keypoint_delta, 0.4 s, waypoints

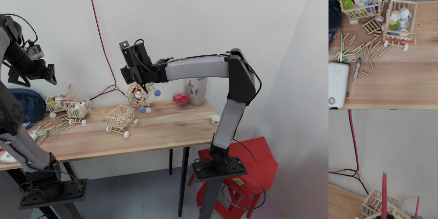R -137 298 711, -33 25 91, 88 -26 39, 6. L -472 309 608, -5 89 45, 99 -1 14, 92. Camera 610, 0 58 81, 100 0 0

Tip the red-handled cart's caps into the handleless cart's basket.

R449528484528495512514487505 L500500500
